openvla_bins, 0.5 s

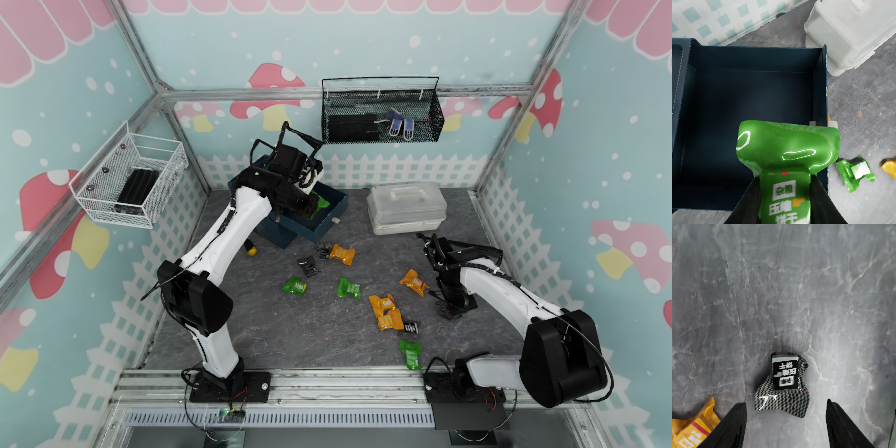R 349 218 815, 40 51 76, 21 76 -62, 58. L -74 -50 801, 30 13 95, 85 41 -33, 30. Camera 859, 0 -63 -78

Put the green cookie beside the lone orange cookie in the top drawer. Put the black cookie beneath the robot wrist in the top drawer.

128 128 128 128 128 128 160 134 100 167 126 128 129 0
